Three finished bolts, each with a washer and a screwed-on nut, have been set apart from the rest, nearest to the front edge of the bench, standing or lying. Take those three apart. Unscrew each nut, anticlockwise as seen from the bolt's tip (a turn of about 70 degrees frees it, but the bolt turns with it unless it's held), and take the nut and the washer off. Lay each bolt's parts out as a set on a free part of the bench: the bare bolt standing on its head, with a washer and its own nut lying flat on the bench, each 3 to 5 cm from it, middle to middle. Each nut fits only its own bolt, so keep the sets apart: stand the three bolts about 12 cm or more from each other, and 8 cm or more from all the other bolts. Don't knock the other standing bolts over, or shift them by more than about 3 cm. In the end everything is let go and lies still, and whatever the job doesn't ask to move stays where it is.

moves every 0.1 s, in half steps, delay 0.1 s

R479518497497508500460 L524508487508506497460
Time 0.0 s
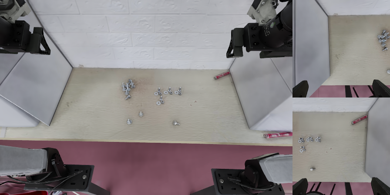C554 R571570338501589545600499499092 L419568342500588547600501498092

R454534495494514500460 L552518473517512496460
R440546496493522502460 L573516460525518492460
R461532503497524500475 L560500464522514493463
R463534503497530503487 L554504467521512491475
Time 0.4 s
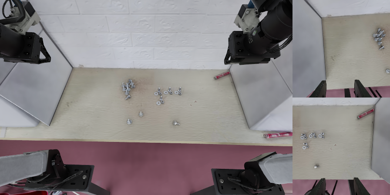C554 R563576336502592540600499497036 L426572338503585553600502491032

R456538502497532503500 L559518471521512491493
R443548502496534505500 L567526462521514491500
R439554503493536505500 L568524461523512491500
R441552502493538505500 L565526464525510490500
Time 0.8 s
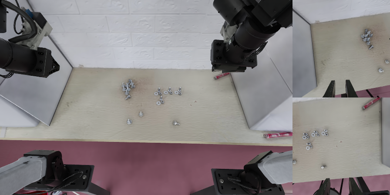C554 R554583336504594535599501486029 L437576333512578562598500481017

R441550502495538506500 L560530467520510488500
R433544501497536510500 L556532469518508489500
R428538501497536513500 L556530472518506489500
R422534502495534515500 L556530472519506490500
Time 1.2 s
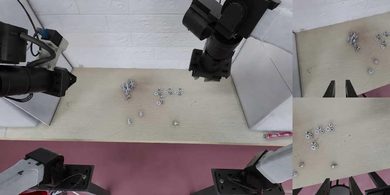C554 R543591335506596529596502472029 L449581327524568569595498469017

R442520503497528513500 L531518482514498493500
R439520503498528514500 L529518485514496493500
R432520505500528516500 L540518484519498490500
R420532505497530513500 L552526476520504488500
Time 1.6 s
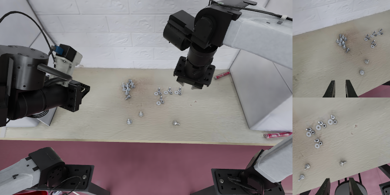C554 R535598334507597523591503459029 L459586323532561572592498461017

R419538502494530513500 L548532478518502492500
R422536502494532513500 L545534481518500494500
R422530502495530515500 L548536483518500497500
R436520504498526512500 L532526490514496499500
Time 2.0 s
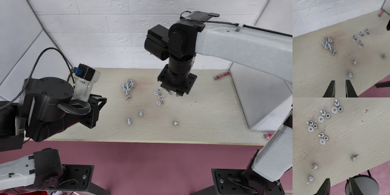C554 R524607333507599516585503448029 L471593317542553574587499451017

R432524502497526513500 L533526489515498497500
R426530503497528513500 L546526484519502493500
R416538502494528513500 L555532476521506494500
R415542498492530512500 L553536475521506497500
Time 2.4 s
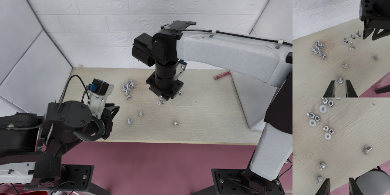C554 R515613332505599511578503438029 L480598314548545575584500446017

R413542497492532512500 L553536475521508497500
R413540497492532512500 L552536473523508498500
R416540497492530512500 L527526484517504504500
R423536500492528512500 L505514494512500508500
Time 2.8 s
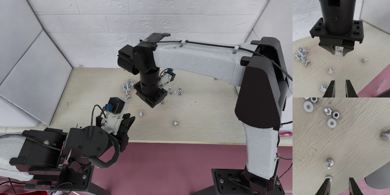C554 R503622331503600504569500428029 L491605309555535575580501441017

R432530500495526512500 L496498502507498504500
R441524502497522510500 L499490502
R449514501499518507500 L498494499
R459502502502510507500 L498494499
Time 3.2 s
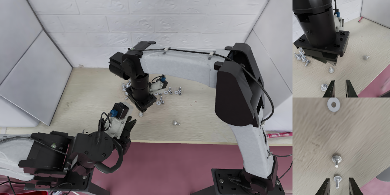C554 R495629331501600499560499420029 L491607309554535576580505441017

R466494503503506508500 L498494499
R480494504503504505500 L498494499
R488500505503504503500 L500494500
R495504506 L500494500
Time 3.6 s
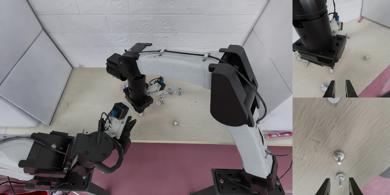C554 R493629330500600498557499418029 L491607309554535577580505441017

R498506506500504500500 L500494497
R505510504 L500494497
R510514503498504496500 L500494497
R510514501498504496500 L500496500
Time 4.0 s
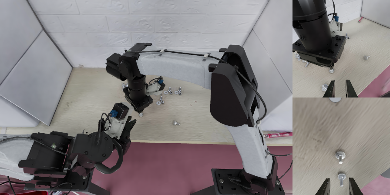C554 R493630330499600499557499418029 L491606309554535577580506441017

R507512501 L500496500
R506510502 L500496500
R505508504 L500496500
R503506505 L500496500
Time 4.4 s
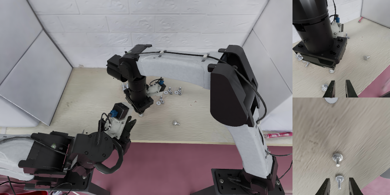C554 R494630330500600498557498418029 L491606309554535577580506441017

R503506505 L500496500
R502506504
R502506504
R502506504
R502506504
R502506504
R502504504
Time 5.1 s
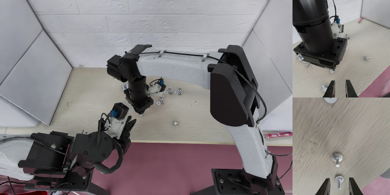C554 R494631330500600498557498418029 L491606309554534577580506441017

R502504504
R502504504
R505518510
R505530512
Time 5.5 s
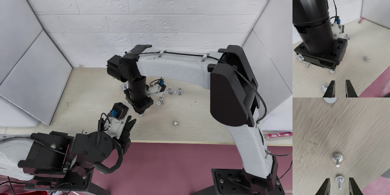C554 R493631330500600498556499417029 L491606309554534577581506441017

R510534513 L500500500
R509534511
R509530508
R508526506
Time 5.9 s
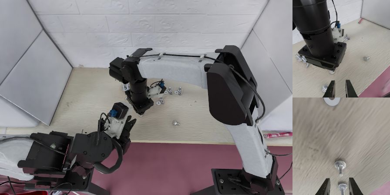C554 R494635331499600498555499417029 L491606309554534577581506441017

R508526506
R506520505
R506520502
R503522500
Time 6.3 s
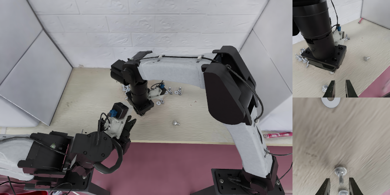C554 R494637332500600498555499416029 L491606309554534577580506441017

R502520501
R503516500
R503512500
R502508501
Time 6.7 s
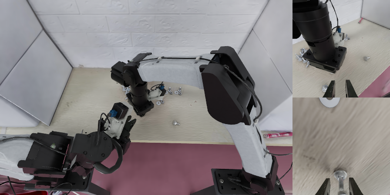C554 R494639332500600498555499416029 L491606309554534577580506441017

R502508501
R502508501
R502508501
R502508501
R502508501
R502508501
R502506501
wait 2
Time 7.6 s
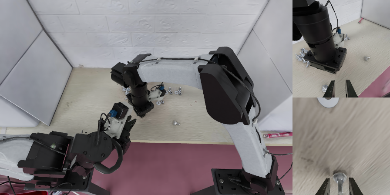C554 R495640332500600498555498416029 L491606309554534577580506441017

hold
hold
R499500502500500500471
R499500502500500500471
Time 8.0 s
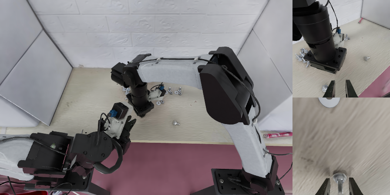C554 R495640332501600498556498417020 L491606309554534577580506441017

R499500502502500501489
R499500502502500501489
R500500500500500500489
R506476500500500503490 L526512509503504500500
R510452498499500507490 L553524519505506497500
R513434498499502510490 L560542522508510506500
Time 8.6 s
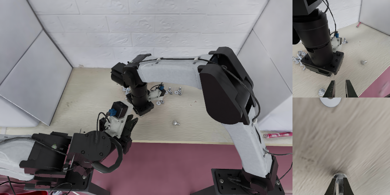C554 R494640332500600498556498417012 L495604309557529577580501440017

R528422492497502519490 L563550522510512513500
R541412485495500527490 L571532521512512508500
R548412481493500533490 L581520522513512503500
R529428485495498530490 L561512515509510505500
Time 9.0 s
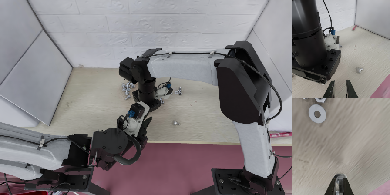C554 R501634331496600494555497416012 L505610313560525576578503438017

R532434478491496529490 L565508516509510502500
R542436470488494529490 L574508521510510498500
R553430469487496534490 L581520525511510499500
R554424470489496535490 L581528525512512502500
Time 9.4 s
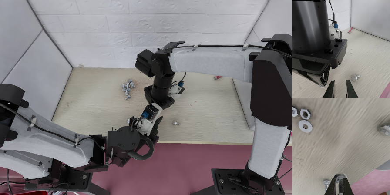C554 R510628328486598488555498416012 L515613316563520575576506435017

R553424466487496536490 L583528523512512502500
R554428459484494534490 L583528523513512500500
R534444466488494526490 L559518517508510499500
R533444468491492529490 L538506511504506501500
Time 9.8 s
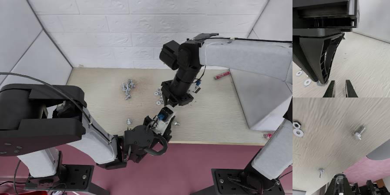C554 R521620325473595482554500416012 L526619319567516573573510432017

R538444464491492529490 L523492510
R547440464491494529490 L522488511
R530444471495494527490 L517492511
R511456478500494521490 L506504505502500501500
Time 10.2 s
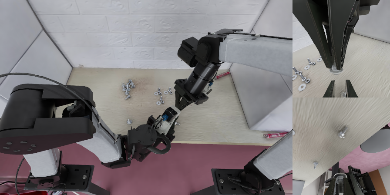C554 R529615322464590476554499416012 L528619320568515572571511430017

R498466480500494516490 L500512500500500506500
R496470483501496511490 L494520498499498507500
R496472486502498510490 L491524495499498507500
R495478490501500508490 L491522498499498507500
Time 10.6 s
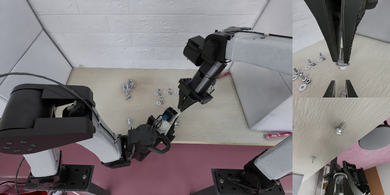C554 R530613320461589474556501417012 L528619320568515572571511430017

R495484493501500508490 L493518499499498507500
R494488495499500507490 L497514500
R494494495498500506490 L498514499
R493498496496500505490 L498512499
R494498495496500505490 L498512499
R494496495496500505490 L498512499
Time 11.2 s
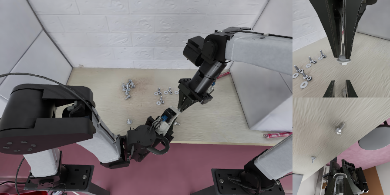C554 R530613320461588474557500418012 L527620320568516572571512430017

R494492495498502506490 L498512499
R494492495498502506490 L498512499
R494492495498502506490 L500510500
R494492495498502506490 L500508500
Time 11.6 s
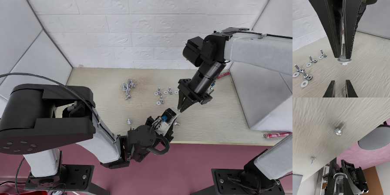C554 R530613320462588473557500418012 L527621320567517572571513431017

R494492495498502506490 L500508500
R495492496 L500508500
R497494497 L501508498
R498494499 L501508498
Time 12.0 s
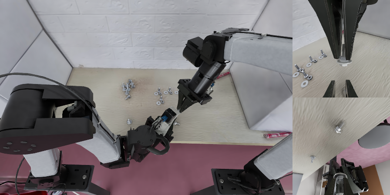C554 R529613320460587472557500418012 L527621320567517572571513431017

R500494500 L500508500
R500494500 L501506498
R500494500 L501506498
R500494500 L501506498
R500494500 L501506498
R500494500 L501506498
R500496500 L501504498
R500496500
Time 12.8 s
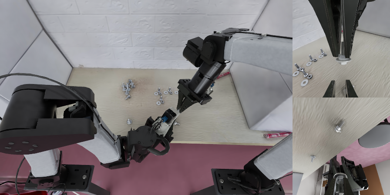C554 R529613320460587472557500418012 L527622319567518572571513431017

R500496500
R500496500
R491506492500498500490
R483514489
R482516484
R482516482
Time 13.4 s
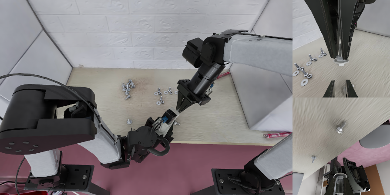C554 R528615320459587473556501417012 L527622319567518572571513431017

R480516483
R485512487
R486510485498496499490
R486512485
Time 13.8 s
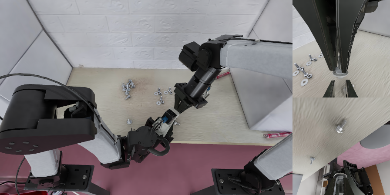C554 R526617319459587473556501417012 L527622319567518572571514431017

R492510491498498499490
R500508497498502499490
R503504500
hold
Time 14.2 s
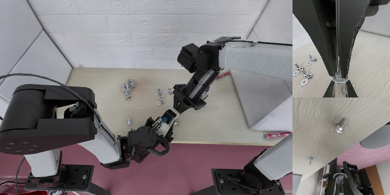C554 R526618318459587473556501417012 L527622319567518572571514431017

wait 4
R492506494498498499490
R488512487498496499490
R489512491
R491508489
R494506495 L500498500500500500484
